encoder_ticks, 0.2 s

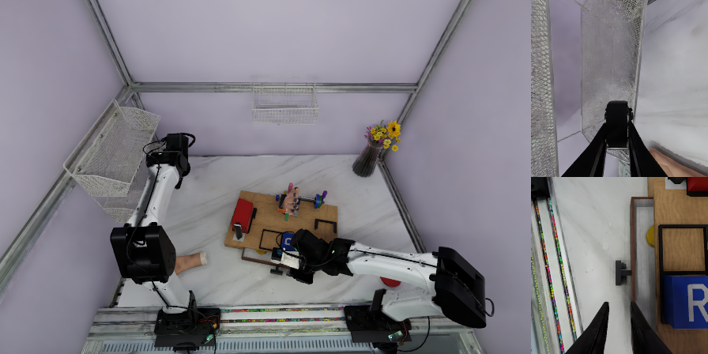R joints 59 77 42 -27 -8 -17, 139 -29 70, 10 45 -89, 97 -22 0, 25. L joints 3 99 95 -60 -40 15, 395 427 244, 31 65 -69, 7 -74 -67, 27. Camera -119 71 883, 63 -2 -77, -2 -100 1
2715,2927,2527,1737,1957,1857,25,2078,3171,3134,1364,1595,2223,27

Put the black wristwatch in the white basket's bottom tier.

2715,2927,2527,1737,1957,1857,25,2128,3154,3070,1483,1610,2302,21
